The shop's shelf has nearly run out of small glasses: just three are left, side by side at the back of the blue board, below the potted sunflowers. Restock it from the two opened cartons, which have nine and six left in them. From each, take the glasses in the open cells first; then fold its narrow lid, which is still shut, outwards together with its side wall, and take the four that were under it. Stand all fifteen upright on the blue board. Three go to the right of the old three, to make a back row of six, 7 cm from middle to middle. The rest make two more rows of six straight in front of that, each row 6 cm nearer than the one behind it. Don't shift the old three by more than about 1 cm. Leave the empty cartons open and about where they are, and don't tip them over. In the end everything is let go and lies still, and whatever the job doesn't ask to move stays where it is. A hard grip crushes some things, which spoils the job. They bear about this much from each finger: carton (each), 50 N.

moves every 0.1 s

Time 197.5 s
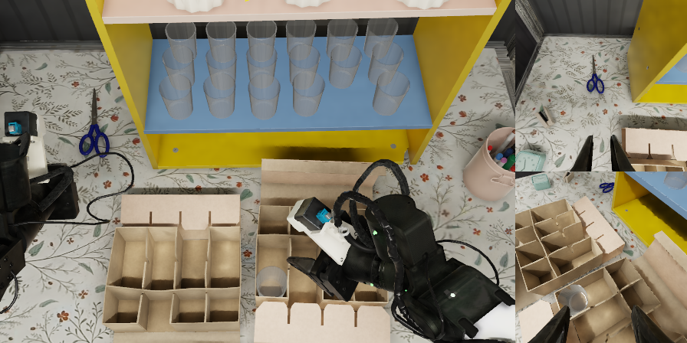C562 R513678310431561537547499588057 L422666336496563578600500505015

R493533461498469496500 L487510491499504499500
R487535489502481499500 L500508496499506499500
R489542502499492499500 L507506498499506499500
R493543505497497498500 L506506498499505499500
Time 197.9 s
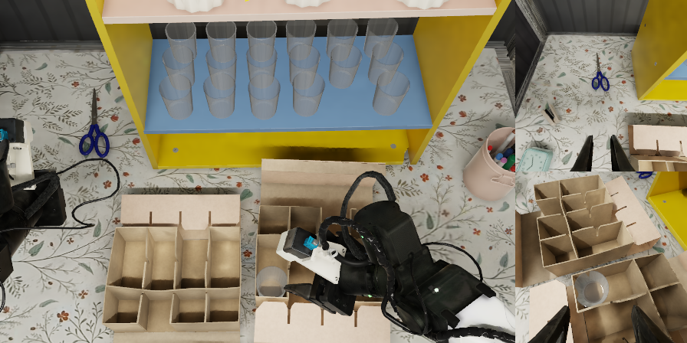C562 R511688305428565523530500595057 L420667335497563578600500504015

R497527503 L505506498499504499500
R498514502 L505506498499504499500
R498506501 L504505498
R500507499 L503502499
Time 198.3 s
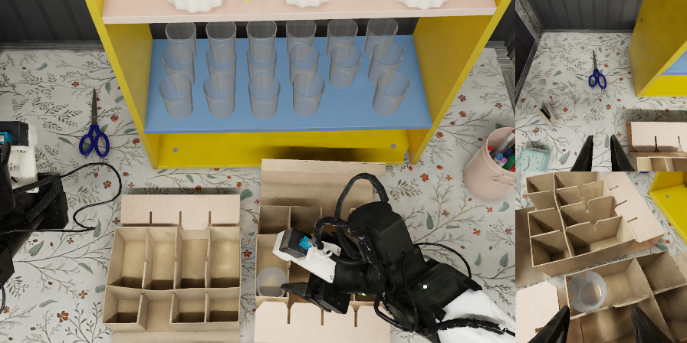C562 R510691307428565523530499595057 L421669334500564577600499501015

R501509497
R501509496
R501509496
R501507497
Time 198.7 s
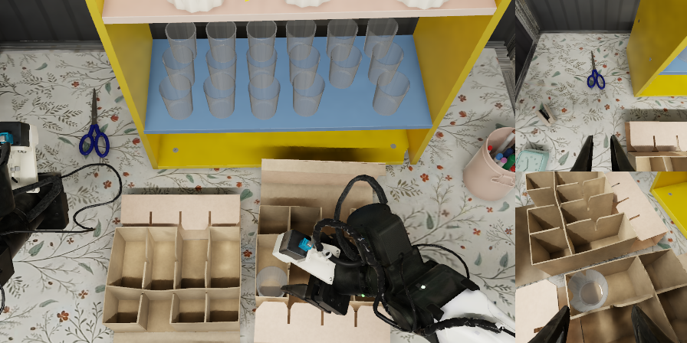C562 R510693306428565522530500596057 L421668334501563577600499500015

R500503498
hold
hold
hold
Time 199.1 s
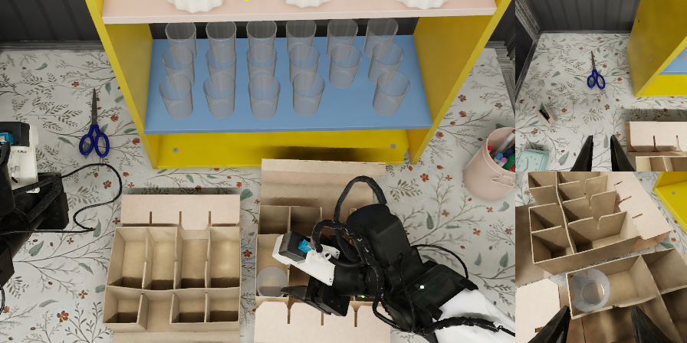C562 R510693306427565521529501596057 L421668334501563577600499500015

hold
R496501504500501500460
R491502509501502501460
R487506512501502501475
